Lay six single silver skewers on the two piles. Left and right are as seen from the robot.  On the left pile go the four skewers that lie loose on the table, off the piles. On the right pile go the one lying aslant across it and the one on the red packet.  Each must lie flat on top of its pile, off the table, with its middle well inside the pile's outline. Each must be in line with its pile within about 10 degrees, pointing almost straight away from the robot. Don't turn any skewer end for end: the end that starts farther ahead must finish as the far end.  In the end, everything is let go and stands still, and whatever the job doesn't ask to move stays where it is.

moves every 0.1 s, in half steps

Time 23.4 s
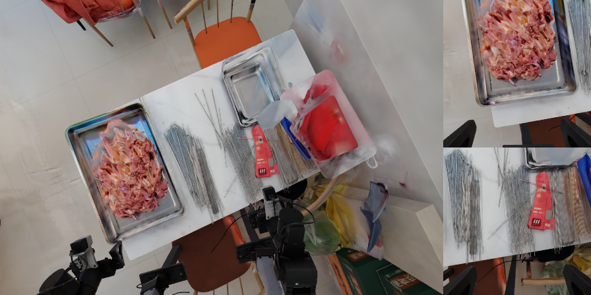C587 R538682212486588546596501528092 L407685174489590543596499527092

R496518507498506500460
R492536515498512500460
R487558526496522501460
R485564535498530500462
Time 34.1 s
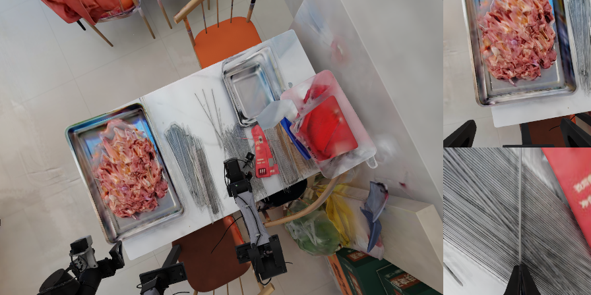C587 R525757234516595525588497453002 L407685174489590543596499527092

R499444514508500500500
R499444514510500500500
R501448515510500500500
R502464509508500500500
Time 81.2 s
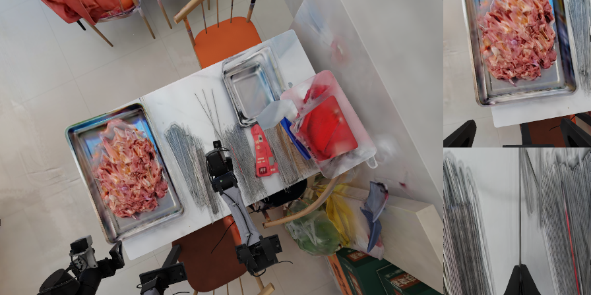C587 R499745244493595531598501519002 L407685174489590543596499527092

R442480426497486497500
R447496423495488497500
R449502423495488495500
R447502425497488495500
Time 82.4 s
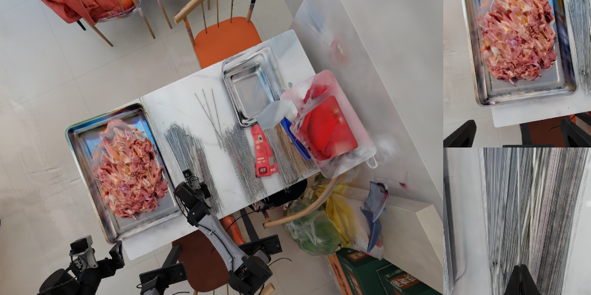C587 R474747216487596526591501541002 L407685174489590543596499527092

R486528497506502500500
R492532500507502498500
R496536501505502497500
R496530501505502495500
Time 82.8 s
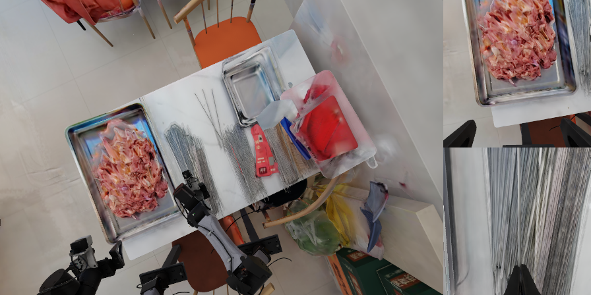C587 R473749215485595528591502540002 L407685174489590543596499527092

R496534499503502495500
R498538500501500494500
R500542498501500494500
R501546496500500492500
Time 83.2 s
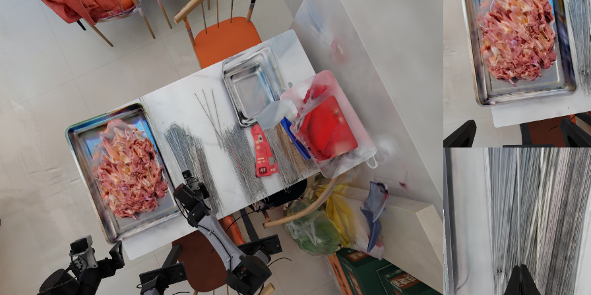C587 R472750216484594529591503540002 L407685174489590543596499527092

R501546496500500492500
R500540498500500492500
R503534497500500492500
R503530497501500494500
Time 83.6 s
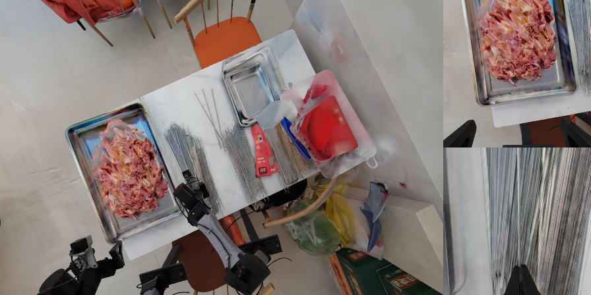C587 R472752216485595529591503540002 L407685174489590543596499527092

R503530497501500494500
R503530497500500492500
R500524498500500492500
R500522498500500494500
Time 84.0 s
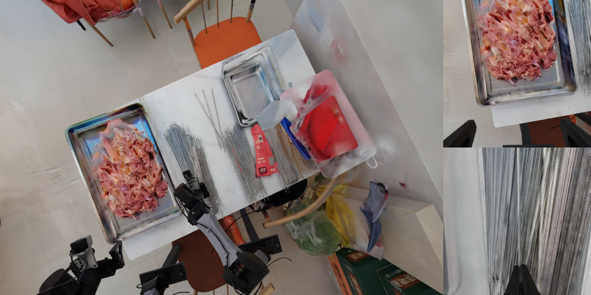C587 R473754215487595528591501540002 L407685174489590543596499527092

R500512500
hold
hold
hold
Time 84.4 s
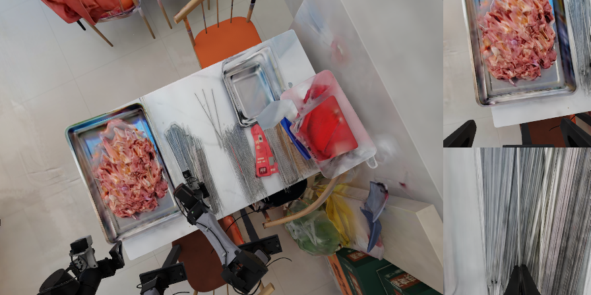C587 R473755215487595529591500540002 L407685174489590543596499527092

hold
hold
R500482500500502500514
R500462500500502500512
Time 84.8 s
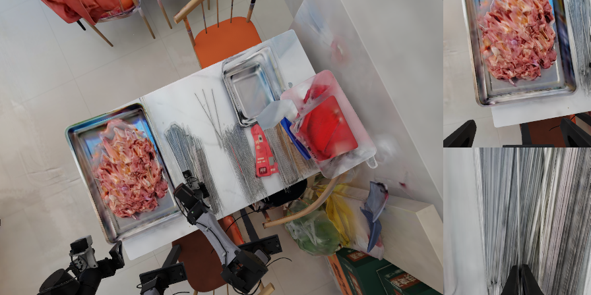C587 R473755215488595529592500540010 L407685174489590543596499527092

R514442526500504500508
R526424554
R537434573500504500500
R550454580
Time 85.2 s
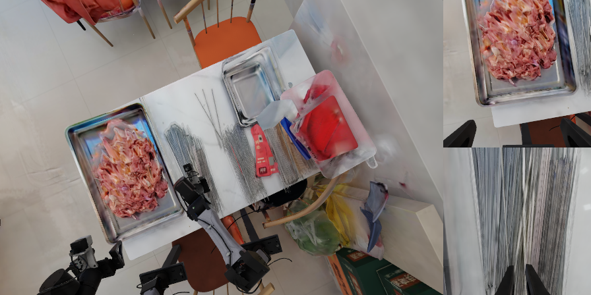C587 R475747225487594533593500535013 L407685174489590543596499527092

R550480566493500496500
R544498556489496495500
R541504558486494497500
R537500557488494497500
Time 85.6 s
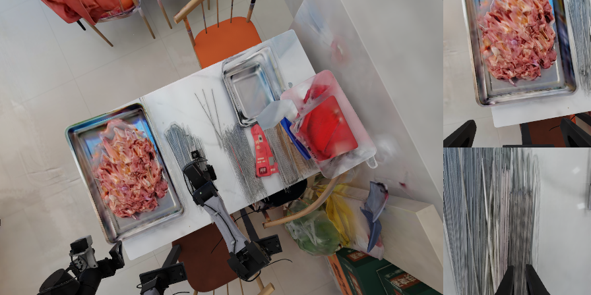C587 R482746238491594533595498532013 L407685174489590543596499527092

R538494561490494500500
R536494561492492500500
R535494558491492502500
R537500559489494501500
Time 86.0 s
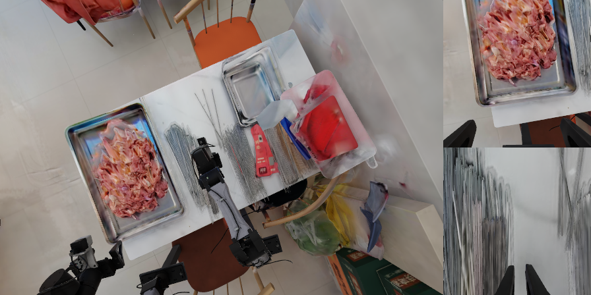C587 R488746251492594533595497530013 L407685174489590543596499527092

R536502561489494501500
R534504556489494501500
R532510545489494501500
R527514533489492501500
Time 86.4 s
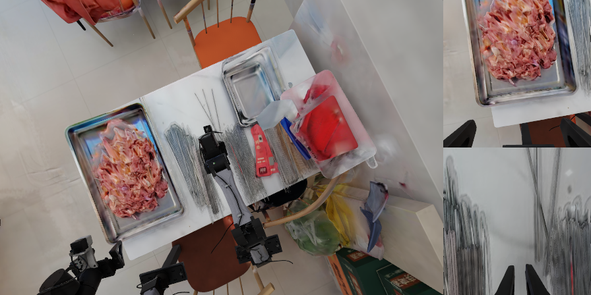C587 R494747263493594533596497529013 L407685174489590543596499527092

R521514524489492503500
R514510512489492503500
R510510509491492504500
R509508506491494504500
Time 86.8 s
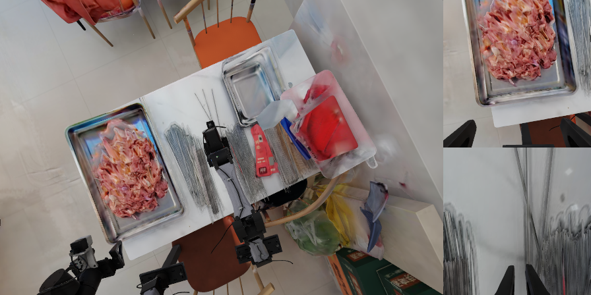C587 R496750267494595531596497529013 L407685174489590543596499527092

R508508508493494504500
R509510506493494504500
R508506502493494504500
R507504504493494504500
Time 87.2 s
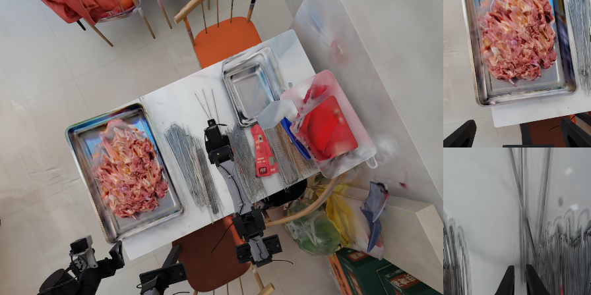C587 R498752269494595530596497529013 L407685174489590543596499527092

R507504506495494505500
R506506508495496505500
R507504504493496504500
R504502501495494505500
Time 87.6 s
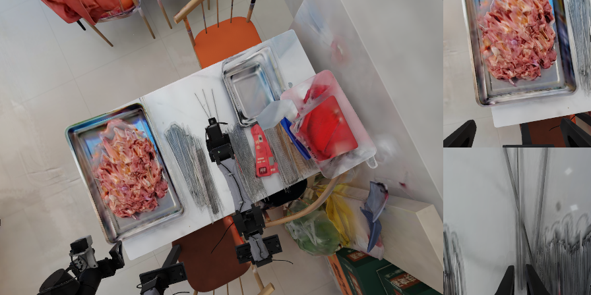C587 R498753270494595531596497529013 L407685174489590543596499527092

R503498497495494505500
R501496494493494504500
R501496494492496506500
R501496494492496506500
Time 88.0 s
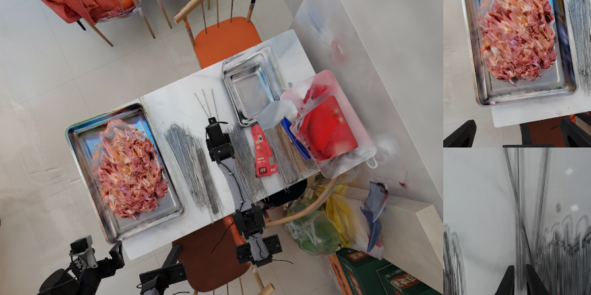C587 R498753271493595530595498530013 L407685174489590543596499527092

R501498494495496505500
R501502494495496503500
R500502494
R497500497
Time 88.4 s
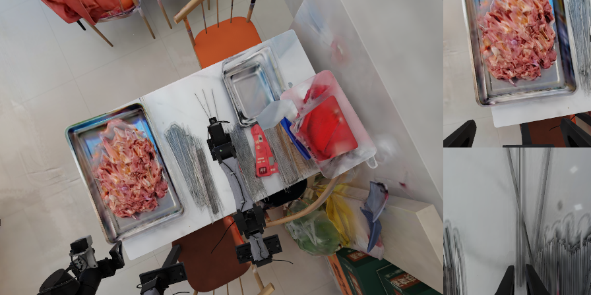C587 R499753270491596527595500531013 L407685174489590543596499527092

hold
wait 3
R502512500
R502522500
R502530500
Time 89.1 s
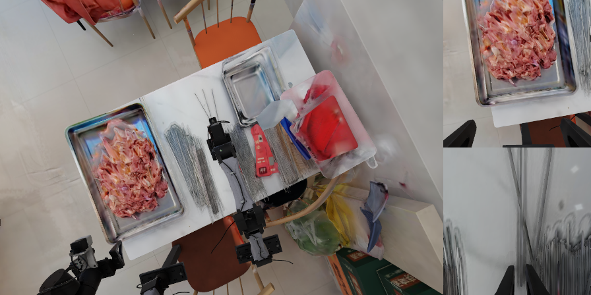C587 R499753270491596527595500532013 L407685174489590543596499527092

R502530500
R502532500
R501530502
R501530504
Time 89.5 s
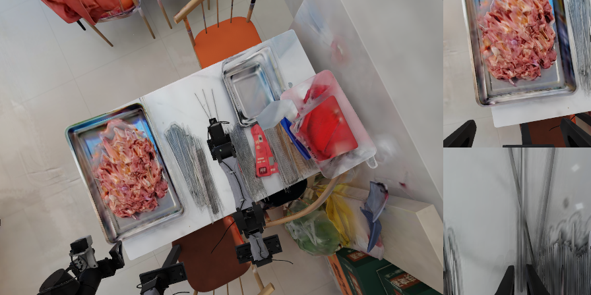C587 R499756269491596526595500532013 L407685174489590543596499527092

R501528504
R503528505
R501528502
R501524502
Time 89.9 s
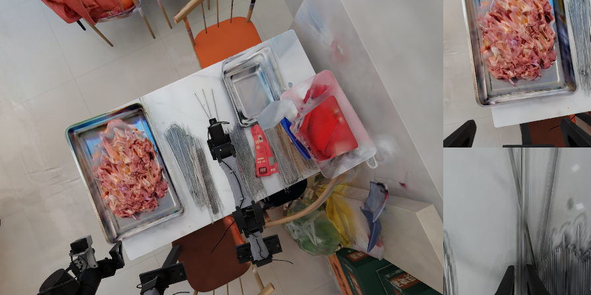C587 R499758270491596526595500532013 L407685174489590543596499527092

R501520502
R503516503
R503516503
R502516500
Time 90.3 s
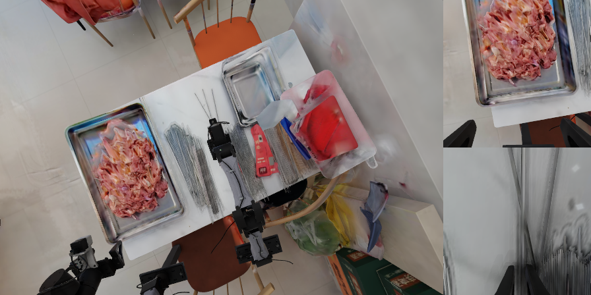C587 R499759270491596527595500532013 L407685174489590543596499527092

R502516500
R502510500
R501506502
R502506499
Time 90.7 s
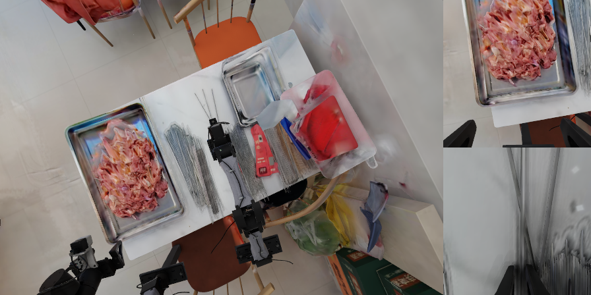C587 R498760270490595528595500532013 L407685174489590543596499527092

R503506497
R503506495
R504506493
R504506493
R504506493
R504506493
R504506493
R501504496497500497495
